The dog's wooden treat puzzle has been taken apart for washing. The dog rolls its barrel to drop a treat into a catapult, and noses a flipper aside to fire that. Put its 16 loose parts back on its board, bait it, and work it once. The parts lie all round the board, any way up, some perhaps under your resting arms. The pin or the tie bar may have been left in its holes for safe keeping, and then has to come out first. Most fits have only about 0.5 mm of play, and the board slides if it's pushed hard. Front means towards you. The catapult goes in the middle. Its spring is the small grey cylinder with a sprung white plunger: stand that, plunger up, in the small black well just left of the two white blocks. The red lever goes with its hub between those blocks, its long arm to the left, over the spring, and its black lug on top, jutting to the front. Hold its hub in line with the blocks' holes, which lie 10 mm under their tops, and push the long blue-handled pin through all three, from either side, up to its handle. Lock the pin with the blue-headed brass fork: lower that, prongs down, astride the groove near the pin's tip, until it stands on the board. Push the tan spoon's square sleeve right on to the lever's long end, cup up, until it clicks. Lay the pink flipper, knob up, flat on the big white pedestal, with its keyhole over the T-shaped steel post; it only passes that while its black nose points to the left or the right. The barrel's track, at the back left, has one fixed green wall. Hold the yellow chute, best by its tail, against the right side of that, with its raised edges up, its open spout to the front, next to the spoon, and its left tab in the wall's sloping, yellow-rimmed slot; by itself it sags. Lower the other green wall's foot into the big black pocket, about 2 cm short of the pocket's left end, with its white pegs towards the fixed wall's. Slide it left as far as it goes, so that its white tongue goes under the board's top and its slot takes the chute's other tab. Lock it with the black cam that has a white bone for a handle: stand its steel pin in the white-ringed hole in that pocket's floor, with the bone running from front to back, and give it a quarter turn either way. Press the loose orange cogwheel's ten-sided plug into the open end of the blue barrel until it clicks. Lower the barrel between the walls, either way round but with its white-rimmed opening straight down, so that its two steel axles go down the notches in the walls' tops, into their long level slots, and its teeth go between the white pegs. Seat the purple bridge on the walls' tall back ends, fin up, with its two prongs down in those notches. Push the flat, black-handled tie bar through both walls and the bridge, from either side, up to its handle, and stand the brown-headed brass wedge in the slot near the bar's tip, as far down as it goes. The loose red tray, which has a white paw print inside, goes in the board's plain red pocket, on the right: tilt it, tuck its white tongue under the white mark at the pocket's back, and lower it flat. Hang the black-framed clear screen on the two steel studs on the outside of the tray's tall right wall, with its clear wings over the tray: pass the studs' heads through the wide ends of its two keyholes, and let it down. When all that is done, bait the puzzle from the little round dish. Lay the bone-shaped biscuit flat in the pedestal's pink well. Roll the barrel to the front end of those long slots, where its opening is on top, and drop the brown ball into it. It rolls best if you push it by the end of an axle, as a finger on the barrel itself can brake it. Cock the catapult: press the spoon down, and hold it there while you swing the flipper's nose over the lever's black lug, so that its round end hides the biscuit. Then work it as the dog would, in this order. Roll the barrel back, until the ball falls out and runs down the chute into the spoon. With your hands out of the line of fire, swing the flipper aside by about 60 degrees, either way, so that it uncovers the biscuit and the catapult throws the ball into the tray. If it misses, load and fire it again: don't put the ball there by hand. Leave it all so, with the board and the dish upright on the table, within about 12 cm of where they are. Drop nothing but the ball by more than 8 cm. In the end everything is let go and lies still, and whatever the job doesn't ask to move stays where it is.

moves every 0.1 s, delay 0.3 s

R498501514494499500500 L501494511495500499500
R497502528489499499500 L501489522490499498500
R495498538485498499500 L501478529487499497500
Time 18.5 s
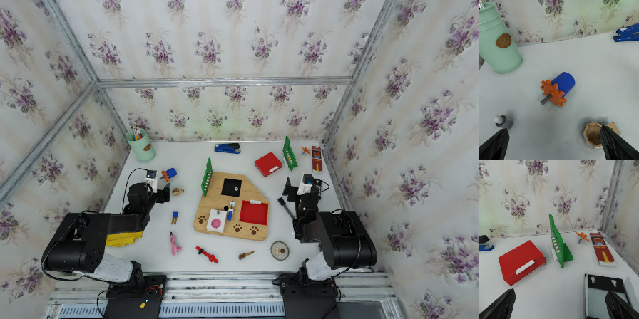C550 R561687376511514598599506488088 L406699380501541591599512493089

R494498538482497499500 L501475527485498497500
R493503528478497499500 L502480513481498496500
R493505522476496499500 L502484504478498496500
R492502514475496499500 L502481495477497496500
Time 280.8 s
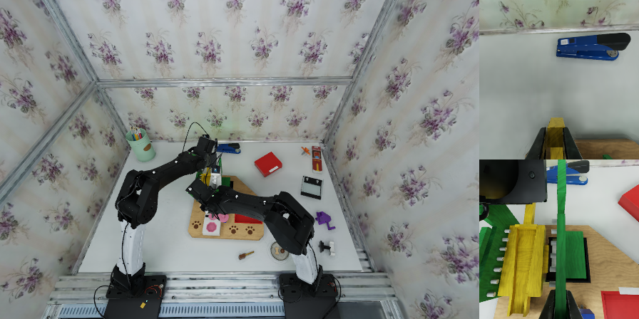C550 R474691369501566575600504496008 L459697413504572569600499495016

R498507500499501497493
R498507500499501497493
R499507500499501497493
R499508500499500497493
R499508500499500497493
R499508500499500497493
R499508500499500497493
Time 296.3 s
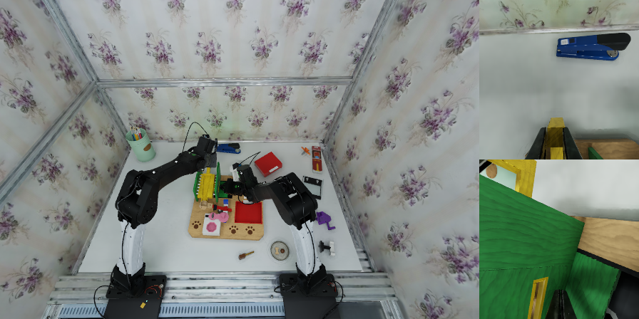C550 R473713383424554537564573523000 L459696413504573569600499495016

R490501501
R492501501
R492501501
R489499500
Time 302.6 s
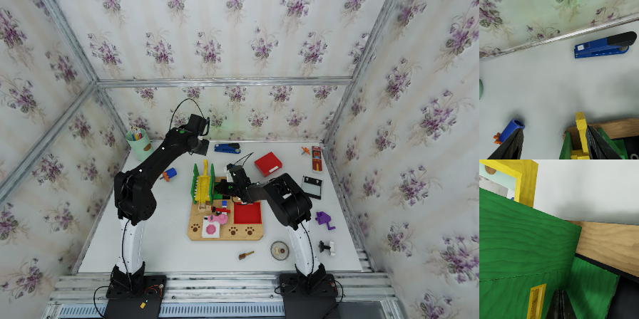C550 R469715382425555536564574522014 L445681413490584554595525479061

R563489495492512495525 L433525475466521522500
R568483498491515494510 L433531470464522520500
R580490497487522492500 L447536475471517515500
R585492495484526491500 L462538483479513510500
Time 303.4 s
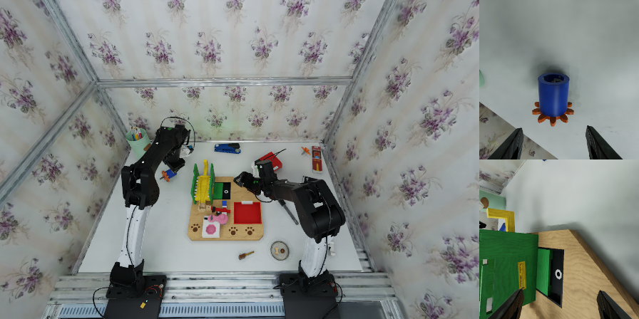C550 R504703384440563549570571494071 L412704402466594506567528432061

R599506450472540490500 L496498503
R595507441472541490500 L496497503502498502500
R590507431472541490500 L495497502502498502500
R586508423471541489500 L495497502502498502500
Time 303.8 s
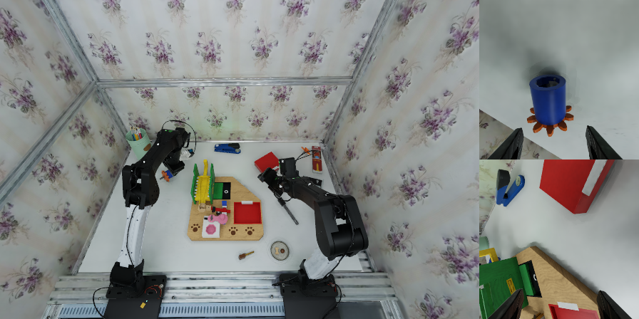C550 R533698379464576554565562457071 L412706403466594506565528430061

R580509415471542490500 L496497503502498502500
R574509409471542490500 L496497502502498502500
R564510405471540490500 L496497502502498502500
R556509405472537490500 L496497503502498502500
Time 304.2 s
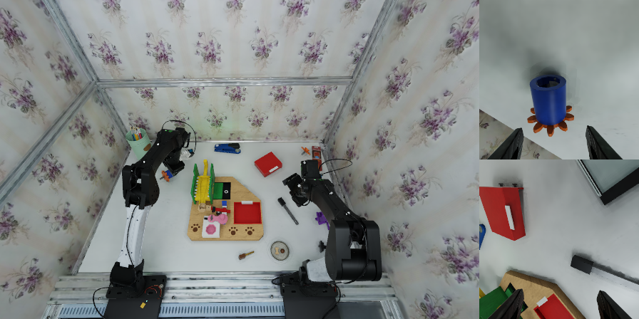C550 R558696364489588546545546423071 L412706403466594506565528430061

R546510407474534491500 L496497502502498501500
R539511409475532492500 L496497502502498501500
R534518411475531492500 L496497502502498501500
R531525413476530492500 L496497502502498501500
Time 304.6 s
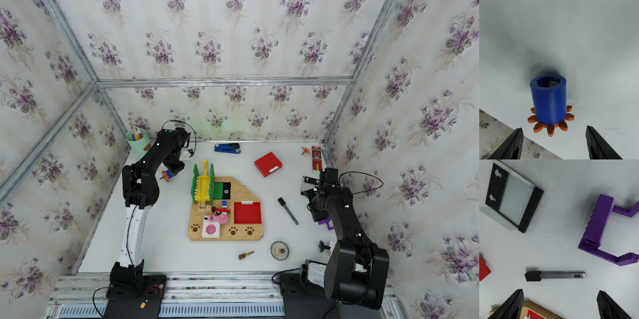C550 R575696342509596528515526405071 L412706403466594506565528430061

R525536430480522494500 L496497502502498501500
R519541449485514495500 L496497501502498501500
R512528469490507496500 L496497501502498501500
R509515482494504496500 L496496501502498501500
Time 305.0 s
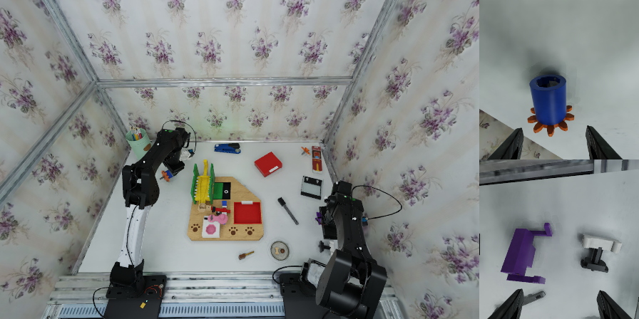C550 R585703322519598506487508401071 L412706403466594506565528429061

R507504488496502496500 L496494502502498501500
R505503485496502497500 L496493502502498501500
R503503483494502497500 L496493503502498501500
R502503481494502498500 L496493503503498501500
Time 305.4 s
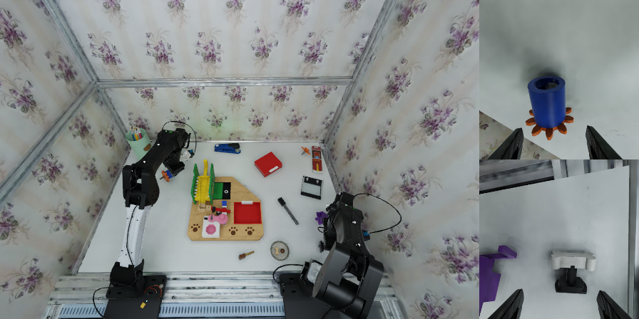C550 R587709319520598502483505402071 L412707402466594506565528429061

R502503481493502498500 L496493503503498501500
R502504481494502498500 L496493503502498501500
R501503481494502498500 L496493503502498501500
R501504481493502498500 L496493503503498501500
R501504480493502498500 L496494503502498501500
R501504480493502498500 L496494502502498501500
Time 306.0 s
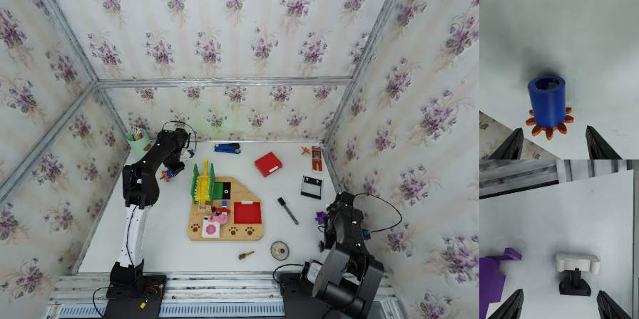C550 R588709319521598502482506402071 L412707403466594506565528429061

R501504480493502499500 L496494502502498501500
R501504480493502499500 L496494502502498501500
R501504480493502499500 L496494502502498501500
R501504481493502499500 L496494502502498501500
R501504481493502499500 L497494502502498501500
R500504481493502499500 L497494502502498501500
R501503481494502499500 L498495502
R501503481494502499500 L499495501
R501503481494502499500 L499496501
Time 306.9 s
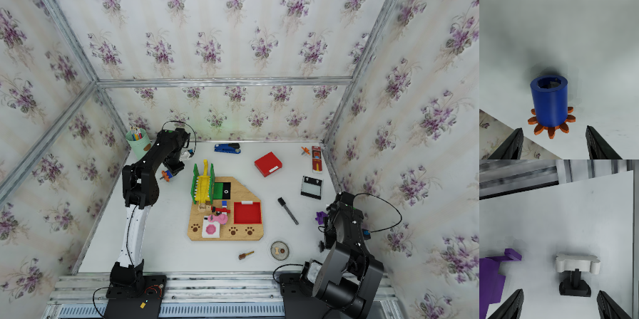C550 R588709319521598502482506402071 L412706403465594507565529430061

R500503481494501499500 L499496501
R500503481494501499500 L499496501
R500502484495501498500 L499496501
R500501485495501498500 L499497500
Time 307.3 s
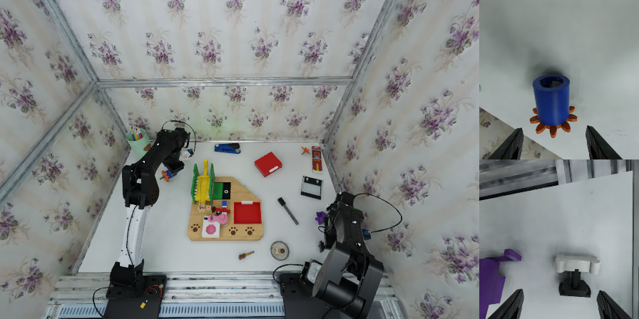C550 R588710318521598501482505402071 L411706403465593507565530430061

R500501485495501498500 L499497500
R500502486495502499500 L500497500
R500502486495502499500 L500498500
R500502486495501499500 L499498500
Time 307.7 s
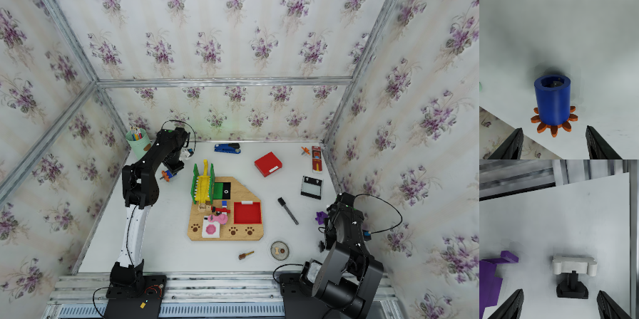C550 R588710318521598501482505402071 L411706403465593507565530430061

R500505485495501499500 L500498500
R501507485495502499500 L500498500
R502510484495502499500 L500498500
R503511485496502499500 L500498500
R503512486496501499500 L499498500
R502509487496501499500 L500498500
R502506489496501499500 L500498500
